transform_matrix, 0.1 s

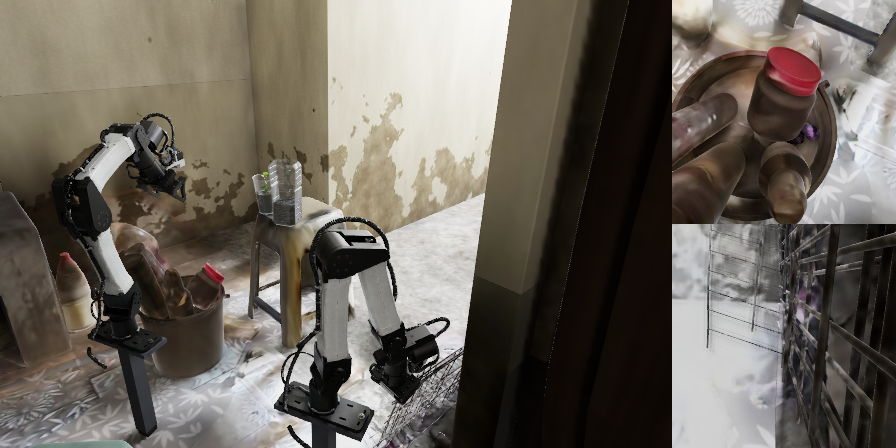R 181 -412 280, 39 5 -92, -36 -91 -20, 56. L 275 350 661, 51 2 -86, 2 -100 -1, 94. Camera -665 -637 1107, 84 39 -39, 42 -91 0
right matrix: 0.850 -0.357 0.387 0.181 -0.408 -0.911 0.054 -0.412 0.333 -0.204 -0.921 0.280; gripper: 0.056
left matrix: 0.861 0.023 0.508 0.275 0.013 -1.000 0.024 0.350 0.509 -0.014 -0.861 0.661; gripper: 0.094

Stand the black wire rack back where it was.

right matrix: 0.844 -0.371 0.386 0.170 -0.424 -0.903 0.060 -0.412 0.327 -0.215 -0.920 0.309
left matrix: 0.861 0.023 0.509 0.275 0.013 -1.000 0.023 0.350 0.509 -0.013 -0.861 0.661
